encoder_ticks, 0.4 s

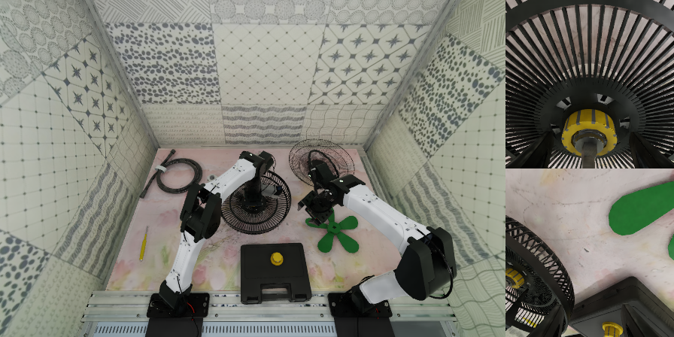R joints 25 86 70 -59 -11 72, 271 -141 136, 12 28 -95, -70 -65 -28, 54. L joints -35 129 115 -75 -1 55, 367 54 78, 1 0 -100, -100 -1 -1, 74. Camera -109 61 875, 63 -1 -78, 0 -100 1
2333,3026,2841,1375,1919,2871,54,1650,3516,3361,1193,2033,2668,74

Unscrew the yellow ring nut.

2464,3097,2937,1363,2001,2925,53,1650,3516,3361,1193,2033,2668,75
